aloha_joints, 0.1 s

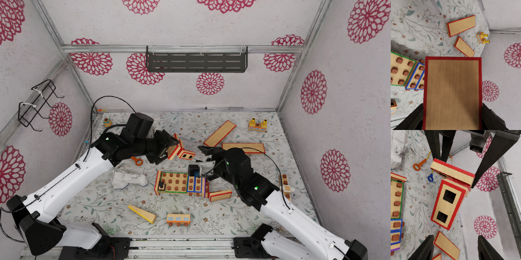R joints 40 54 46 -12 -4 -62, 252 -75 278, 68 66 -33, 54 -14 83, 55. L joints -38 82 83 -47 13 -78, 284 31 279, 41 -59 -70, 39 -58 72, 63. Camera -130 -65 890, 63 1 -77, 0 -100 -1
[-0.658, 1.433, 1.453, -0.818, 0.222, -1.361, 0.68, 0.697, 0.950, 0.805, -0.202, -0.074, -1.087, 0.60]

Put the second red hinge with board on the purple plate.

[-0.669, 1.456, 1.425, -0.812, 0.253, -1.099, 0.24, 0.606, 0.929, 0.748, -0.208, -0.271, -1.383, 0.61]
